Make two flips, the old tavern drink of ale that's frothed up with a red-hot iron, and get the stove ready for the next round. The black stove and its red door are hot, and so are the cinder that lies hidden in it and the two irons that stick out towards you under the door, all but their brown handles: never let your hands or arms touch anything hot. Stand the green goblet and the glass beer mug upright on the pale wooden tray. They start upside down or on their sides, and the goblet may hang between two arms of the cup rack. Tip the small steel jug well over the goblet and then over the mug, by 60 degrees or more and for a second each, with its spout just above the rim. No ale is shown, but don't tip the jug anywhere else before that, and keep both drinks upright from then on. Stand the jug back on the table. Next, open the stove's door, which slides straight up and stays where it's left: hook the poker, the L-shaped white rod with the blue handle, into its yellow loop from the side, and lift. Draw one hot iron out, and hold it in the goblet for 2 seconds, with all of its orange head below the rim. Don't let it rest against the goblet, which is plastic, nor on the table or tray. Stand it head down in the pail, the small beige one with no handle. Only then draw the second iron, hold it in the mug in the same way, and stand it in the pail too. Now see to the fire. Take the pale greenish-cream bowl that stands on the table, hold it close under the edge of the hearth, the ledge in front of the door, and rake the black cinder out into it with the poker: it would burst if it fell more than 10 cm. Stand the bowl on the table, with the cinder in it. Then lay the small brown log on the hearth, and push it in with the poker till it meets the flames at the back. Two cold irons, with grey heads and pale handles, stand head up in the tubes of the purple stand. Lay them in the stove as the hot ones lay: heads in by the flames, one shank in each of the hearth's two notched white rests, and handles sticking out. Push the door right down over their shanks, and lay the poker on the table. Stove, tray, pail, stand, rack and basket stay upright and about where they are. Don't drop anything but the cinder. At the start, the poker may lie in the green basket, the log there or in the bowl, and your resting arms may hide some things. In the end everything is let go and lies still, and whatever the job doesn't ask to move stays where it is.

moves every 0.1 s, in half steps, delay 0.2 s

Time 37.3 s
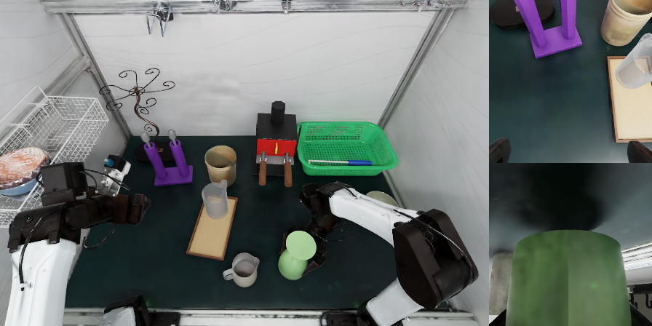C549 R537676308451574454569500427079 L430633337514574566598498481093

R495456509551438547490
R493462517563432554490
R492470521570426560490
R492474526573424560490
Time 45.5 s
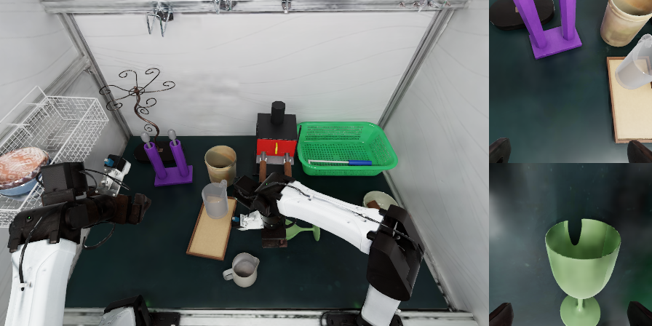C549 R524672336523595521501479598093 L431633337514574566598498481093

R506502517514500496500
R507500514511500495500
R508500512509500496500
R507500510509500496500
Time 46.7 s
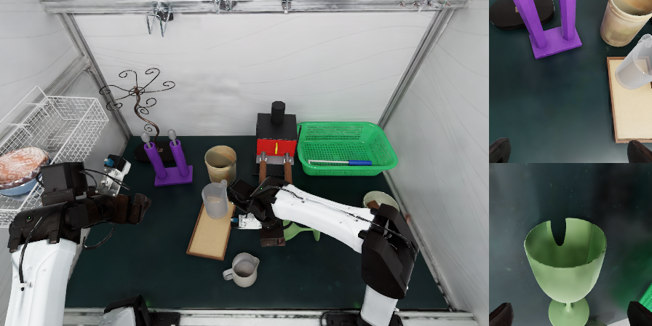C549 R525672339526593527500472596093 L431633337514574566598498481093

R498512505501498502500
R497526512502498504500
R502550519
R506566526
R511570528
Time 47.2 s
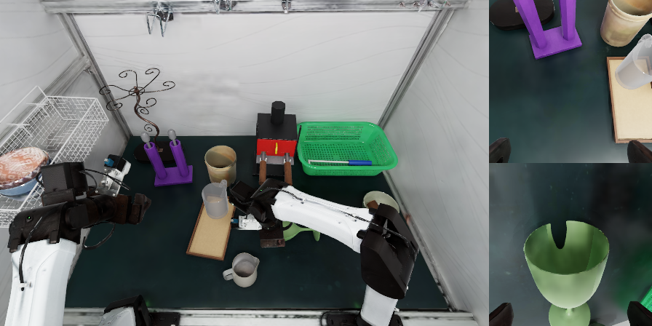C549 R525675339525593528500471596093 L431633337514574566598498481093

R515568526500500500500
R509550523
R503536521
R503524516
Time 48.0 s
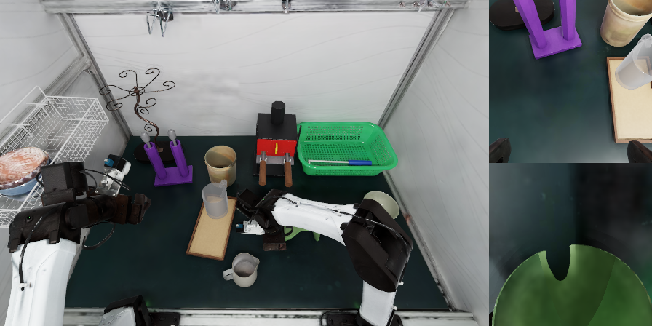C549 R528689342525593527502471596093 L431633337514574566598498481093

R505504506
R507504506
R507504506
R506504504
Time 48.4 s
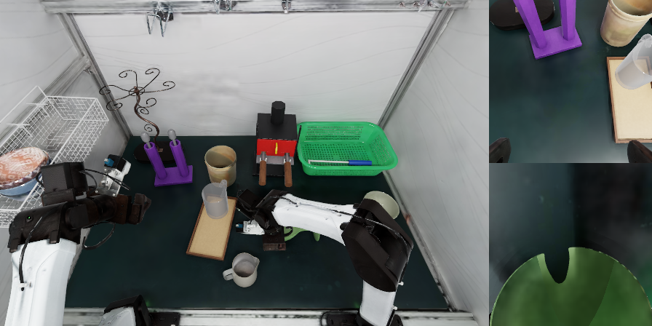C549 R528689342524593528502471596093 L431633337514574566598498481093

R503504501
hold
hold
hold
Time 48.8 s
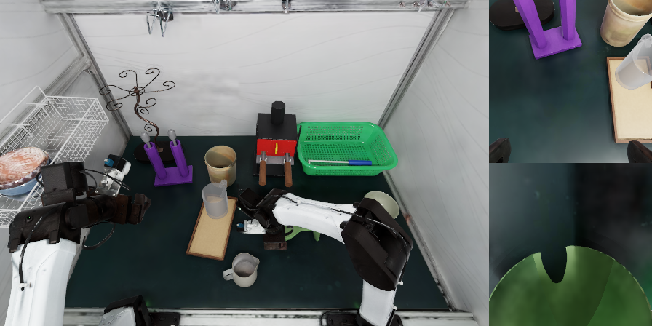C549 R528689343525593528501471596093 L431633337514574566598498481093

hold
R500500500499502498460
R500500500499502498460
R500500500499502498460
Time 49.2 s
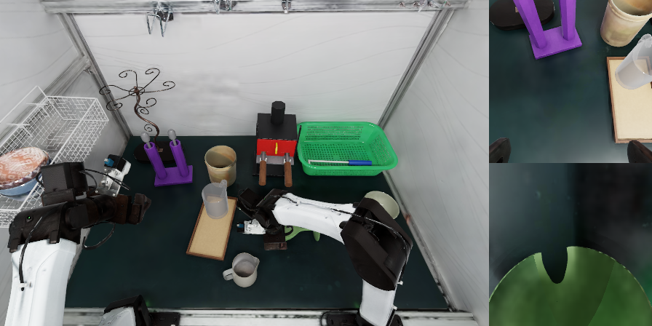C549 R528689343525593527500472596079 L431633337514574566598498481093

R500500500499500498460
R500500500499500498460
R505484496496500497490
R507470492
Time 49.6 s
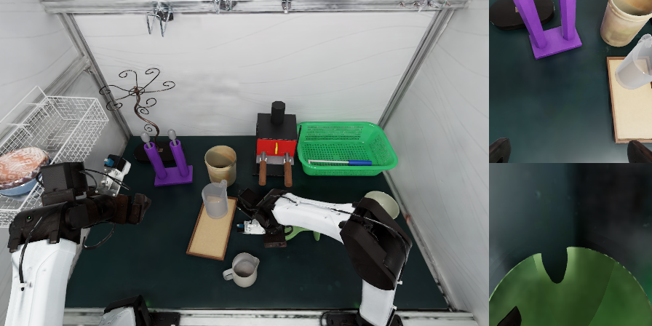C549 R528689343525593527500472596079 L431633337514574566598498481093

R507446492
R506426495499502498490
R488408508512504507490
R475400518523506516490
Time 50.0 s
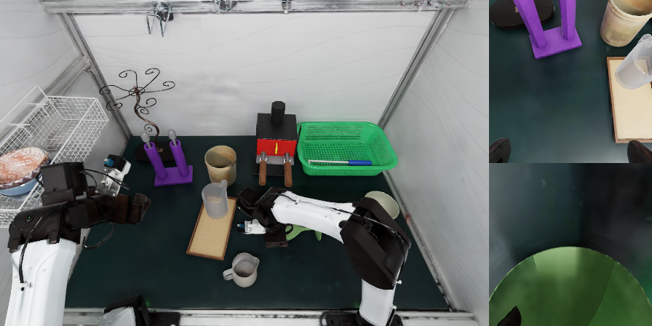C549 R529686342528593525499474597079 L431633337514574566598498481093

R457398521537510527490
R439398520548512535490
R413398517557514546490
R395394521565518558490
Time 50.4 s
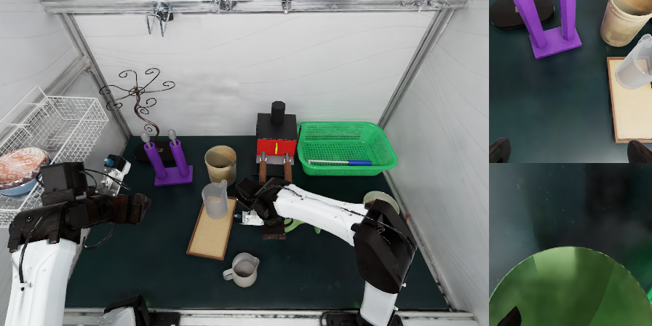C549 R525675345523591534505464593079 L431633337514574566598498481093

R386394526568522568490
R386396526568526574490
R389400522563528581490
R389400518559530587490
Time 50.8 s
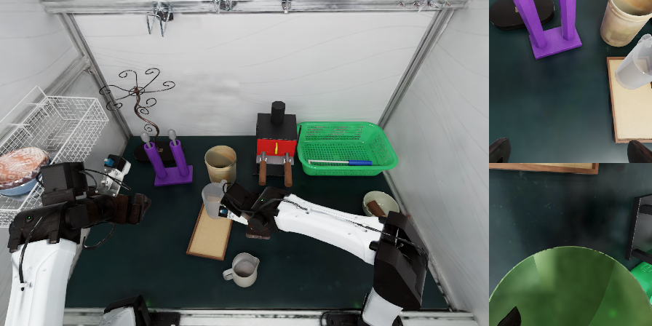C549 R510664345505582557520443580079 L431633337514574566598498481093

R389396513554530594490
R387392509550532600490
R394396500538534608490
R398402491528536615490
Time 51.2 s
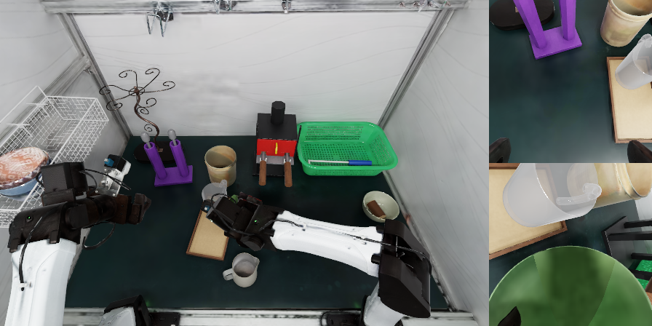C549 R495658345488566574547438563079 L431633337514574566598498481093

R409422481516538617490
R415438474508538618490
R424452476508534609490
R433456481511532603490
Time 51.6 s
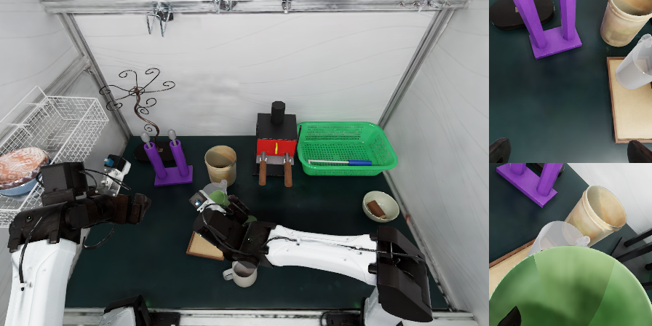C549 R482651341473550583579462548079 L431633337514574566598498481093

R445468491516526585490
R454478497520522570490
R470496501516516552490
R480510501511510541490
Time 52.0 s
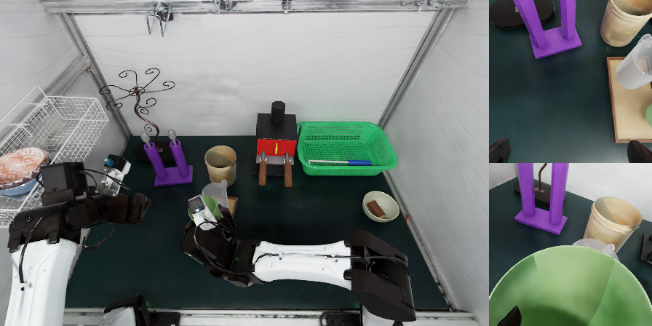C549 R474654338469537588592488537079 L431633337514574566598498481093

R488502499509506533490
R490492498507504528490
R489476496506504526490
R491470495504502522490
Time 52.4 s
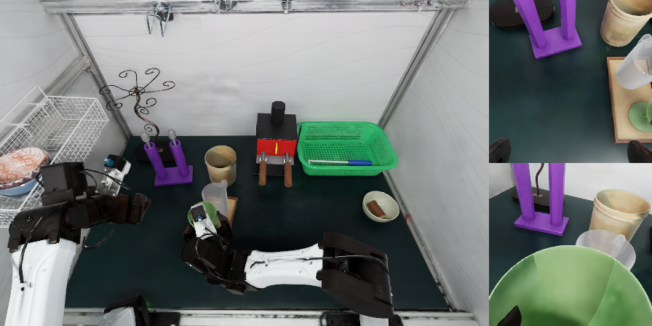C549 R473662339470532590594494534079 L431633337514574566598498481093

R493470494505502520490
R493470494505502520490
R493470494504502518490
R493472494504502518490
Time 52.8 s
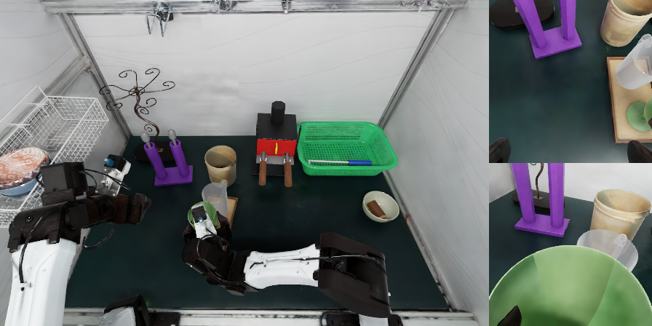C549 R473662339469532590594495534079 L431633337514574566598498481093

R493474494503502516490
R496478495503500512490
R497482499502500508490
R500488500
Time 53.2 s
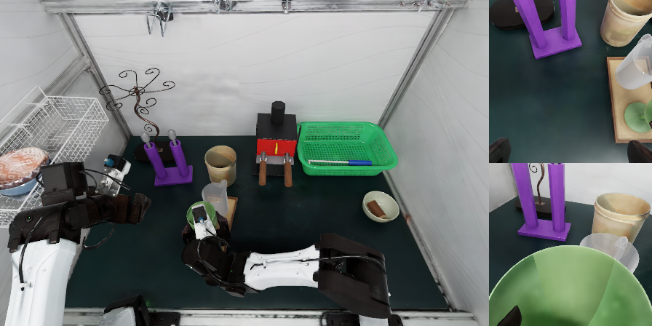C549 R472660338468529590594500533079 L431633337514574566598498481093

R501488502
R501490502
R500490500
R500490500
